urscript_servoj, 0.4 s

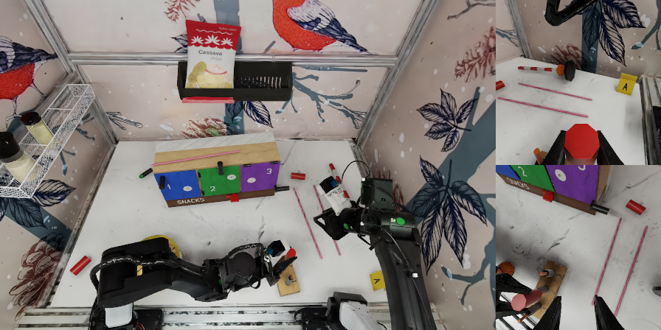R joints -7 54 60 -66 -27 -30, 224 -255 232, 49 40 -77, 53 -84 -10, 30. L joints -76 108 42 58 -10 -2, 153 -169 140, 42 -89 -16, -90 -43 0, 26. Camera -116 -31 883, 63 -2 -77, -1 -100 2
servoj([-0.1177, 0.9363, 1.0529, -1.1475, -0.4751, -0.5156]) # right
rq_move(170) # right
servoj([-1.3190, 1.8901, 0.7331, 1.0192, -0.1802, -0.0313]) # left
rq_move(182) # left

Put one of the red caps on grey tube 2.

rq_move(169) # right
servoj([-1.3191, 1.8873, 0.7366, 0.9996, -0.1805, -0.0305]) # left
rq_move(255) # left
